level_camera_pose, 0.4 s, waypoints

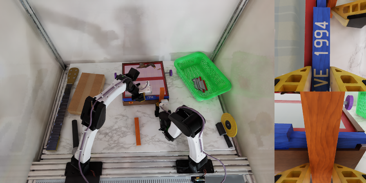R 146 943 484, -3 24 97, 100 -4 4, 25. L 30 898 508, 56 83 0, 5 -3 -100, 20. Camera 986, -1 85 52, 100 1 0
R537736371497524597600496504025 L507724377556583500505497400020

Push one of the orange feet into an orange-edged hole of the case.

R536730377497516599600503503014 L508726370555583492502489401009
